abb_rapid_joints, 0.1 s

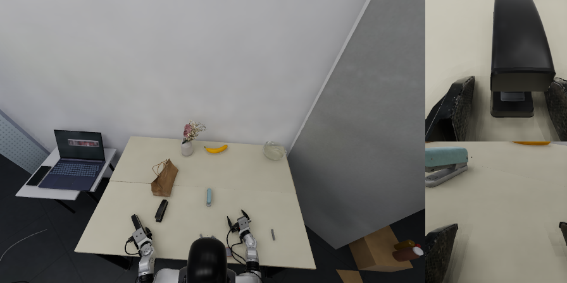R joints -8 -15 -1 7 8 -2 27, 341 -136 25, 89 42 -18, 44 -89 9, 82. L joints 14 24 21 -19 -44 29 30, 224 367 8, 67 57 -48, 65 -76 1, 52. Camera -59 -4 1057, 68 2 -74, 5 -100 2
T_ROB_R: MoveAbsJ [-8.3,-14.5,-0.9,7.4,8.2,-1.5,27.3], vmax, fine, tool0;
T_ROB_R: g_MoveTo 81.8;
T_ROB_L: MoveAbsJ [13.7,24.3,21.2,-18.8,-44.3,28.8,30.2], vmax, fine, tool0;
T_ROB_L: g_MoveTo 52.1;

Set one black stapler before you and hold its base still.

T_ROB_L: MoveAbsJ [13.6,24.4,21.7,-19.2,-44.8,30.0,30.3], vmax, fine, tool0;
T_ROB_L: g_MoveTo 51.8;
